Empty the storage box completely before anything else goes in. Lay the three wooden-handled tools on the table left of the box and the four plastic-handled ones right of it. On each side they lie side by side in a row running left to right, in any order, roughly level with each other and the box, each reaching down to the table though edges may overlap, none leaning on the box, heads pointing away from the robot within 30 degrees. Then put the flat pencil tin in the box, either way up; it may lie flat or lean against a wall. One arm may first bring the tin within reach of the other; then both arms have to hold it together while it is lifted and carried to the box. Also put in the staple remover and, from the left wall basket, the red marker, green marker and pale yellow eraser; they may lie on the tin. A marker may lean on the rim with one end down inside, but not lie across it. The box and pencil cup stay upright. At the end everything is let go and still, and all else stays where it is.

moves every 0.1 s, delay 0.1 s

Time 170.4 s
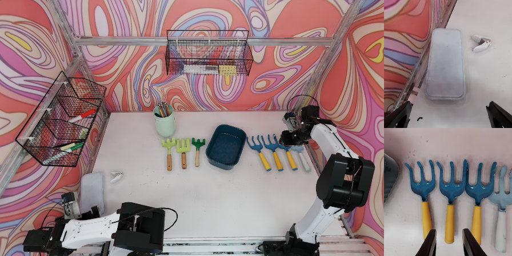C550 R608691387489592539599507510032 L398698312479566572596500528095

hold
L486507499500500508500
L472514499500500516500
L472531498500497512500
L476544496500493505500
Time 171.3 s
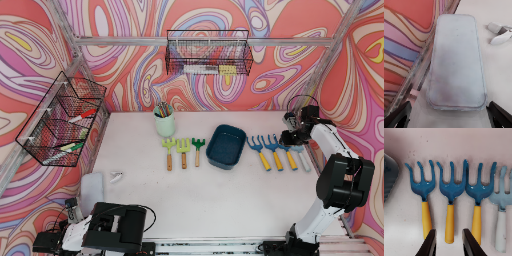C550 R608691387489592539599507510032 L393713314477564573596501529095

L499515515498500499500
L502515510498499498500
L502513502497497498500
L501511498497497499500
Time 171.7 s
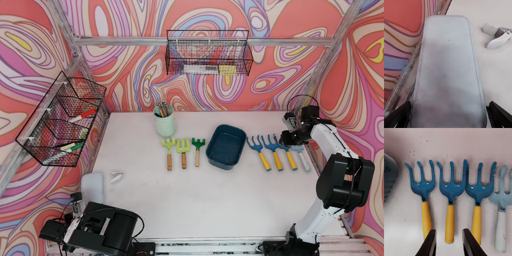C550 R608691387490592539599507510032 L394716321481564574597499525095

L500509497497497499500
L500509496497497499500
L501509496497497499500
L501509496497497499500
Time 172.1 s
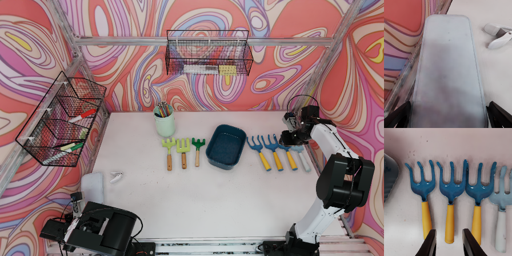C550 R608691387489592539599507510032 L393717321481564574597499525095

L501508496498497499500
L500505497
L500502499
hold
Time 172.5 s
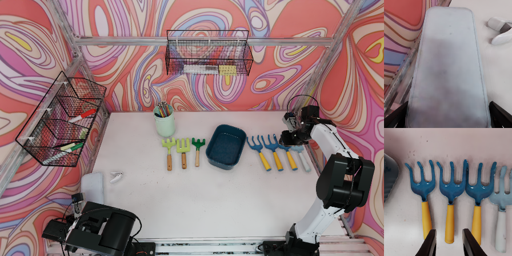C550 R608691387490592539599507510032 L394719320480566572596499528095

hold
hold
hold
R500500500501500500540 L500499500500501500460
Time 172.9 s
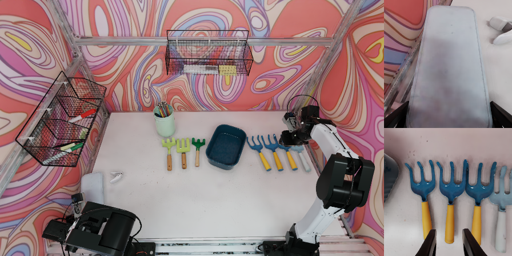C550 R608691387490592539599507510032 L394719320479566572596499528095

R500500500501500500540 L500499500500501500460
R500500500501500500540 L500499500500501500460
R500497501501500500525 L500498500500501500460
R500497502501500500515 L510491498499500495460
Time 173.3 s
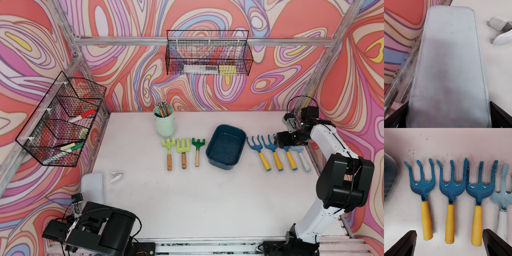C550 R608692387489592538599507510087 L394719320479566572596499528092

R500497501 L521484497498500489490
R500497501 L521470497497499489490
R500497501 L517460498498498491490
R500497501 L526452505500502494490
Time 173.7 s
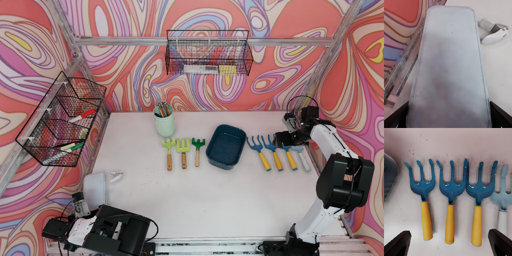C550 R608692387489592539599507510095 L398714319483569570596495529092

R500497501 L538449512501505497490
R500498501 L554452519503512498490
R500498501 L561454521504515498490
R500498501 L562462520504516495490
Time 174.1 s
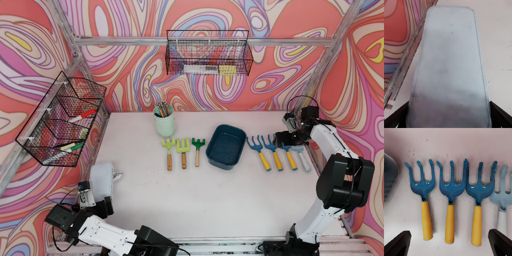C550 R608692387490592539599507510095 L407700322486569571598497521092

R499498501 L560466520505517495490
R500498501 L556473519505514494490
L552475519507510496490
L551474519510505496490
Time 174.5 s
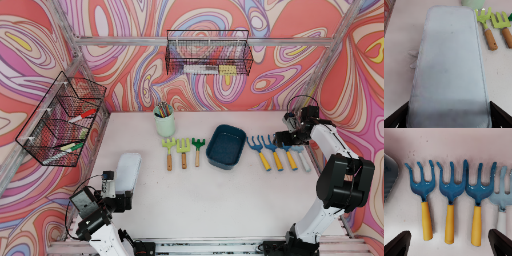C550 R608691387490591539599507510095 L433692328511567574599494491092

L550472521514501496490
R492500498500507499500 L555471520516498492490
R485501496499515499500 L559471519517496488490
R464502490498520499500 L564470515517494485490
